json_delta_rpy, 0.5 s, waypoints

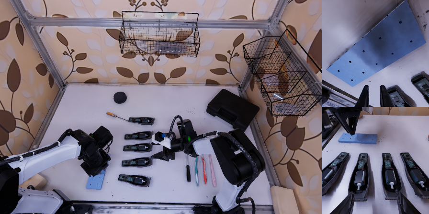R 255 -36 70, 1 91 -42, 100 -1 1, 59. L 163 188 54, -2 -3 -100, 74 -68 1, 13. Camera -146 -72 862, 64 1 -77, 1 -100 0

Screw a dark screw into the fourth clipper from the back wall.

{"right": {"position": {"x": -32.7, "y": 2.6, "z": -15.3}, "rotation": {"roll": 0.4, "pitch": 1.1, "yaw": 3.3}}, "left": {"position": {"x": -15.6, "y": 15.3, "z": -18.7}, "rotation": {"roll": 2.1, "pitch": -0.9, "yaw": 34.5}}}
